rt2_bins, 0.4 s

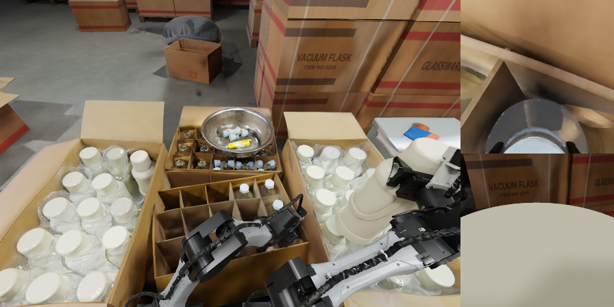R 239 -471 775, 95 -30 -2, -30 -95 -3, 87. L 277 -268 337, 36 -57 -74, -85 -53 0, 40. Camera -80 -5 1142, 70 -3 -71, -2 -100 2

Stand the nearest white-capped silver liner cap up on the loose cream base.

0 128 129 130 126 127 129 126 131 123 231 116 121 129 255
